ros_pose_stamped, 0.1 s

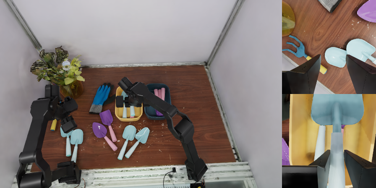R 361 10 105, 25 15 -96, 7 -99 -13, 17. L 268 338 175, 30 4 -95, -80 -53 -27, 37. Camera -111 -21 967, 53 -3 -84, -3 -100 1
right_pose: {position: {x: 0.3608, y: 0.0096, z: 0.1052}, orientation: {x: -0.989, y: -0.026, z: -0.126, w: 0.071}}
right_gripper: {position: 0.0173}
left_pose: {position: {x: 0.2675, y: 0.3378, z: 0.1751}, orientation: {x: -0.867, y: 0.474, z: -0.122, w: 0.088}}
left_gripper: {position: 0.0372}

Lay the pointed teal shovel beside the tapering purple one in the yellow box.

right_pose: {position: {x: 0.3780, y: -0.0037, z: 0.1000}, orientation: {x: -0.989, y: -0.009, z: -0.127, w: 0.069}}
right_gripper: {position: 0.0000}
left_pose: {position: {x: 0.2676, y: 0.3379, z: 0.1754}, orientation: {x: -0.867, y: 0.474, z: -0.123, w: 0.088}}
left_gripper: {position: 0.0374}
